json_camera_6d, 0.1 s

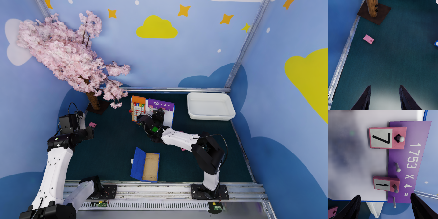R -24 32 876, 20 -51 84, 11 -84 -54, 72. L -420 121 778, -13 -2 99, 98 -14 13, 42. Camera 894, 1 -63 -78
{"right": {"position": [-0.024, 0.032, 0.876], "rotation": [-0.974, -0.197, 0.112, 0.108, -0.838, -0.535], "gripper": 0.072}, "left": {"position": [-0.420, 0.121, 0.778], "rotation": [-0.139, -0.989, -0.041, 0.981, -0.144, 0.130], "gripper": 0.042}}

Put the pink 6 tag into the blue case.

{"right": {"position": [-0.028, 0.016, 0.861], "rotation": [-0.972, -0.237, -0.001, 0.203, -0.831, -0.517], "gripper": 0.073}, "left": {"position": [-0.420, 0.121, 0.778], "rotation": [-0.139, -0.989, -0.040, 0.981, -0.144, 0.130], "gripper": 0.043}}
